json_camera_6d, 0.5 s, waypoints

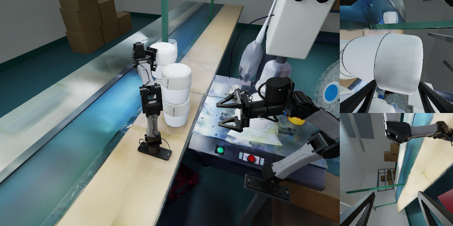R 178 5 656, -97 14 21, 24 72 65, 91. L -87 -343 1170, 43 -39 81, 11 -87 -47, 87. Camera 910, 0 -76 -65
{"right": {"position": [0.178, 0.005, 0.656], "rotation": [0.063, -0.685, 0.726, 0.244, 0.716, 0.654], "gripper": 0.091}, "left": {"position": [-0.087, -0.343, 1.170], "rotation": [-0.894, -0.296, 0.336, 0.112, -0.874, -0.473], "gripper": 0.087}}

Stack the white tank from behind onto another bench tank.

{"right": {"position": [0.178, 0.005, 0.656], "rotation": [0.063, -0.685, 0.726, 0.245, 0.716, 0.654], "gripper": 0.092}, "left": {"position": [-0.080, -0.333, 1.181], "rotation": [-0.873, -0.306, 0.380, 0.106, -0.879, -0.464], "gripper": 0.076}}
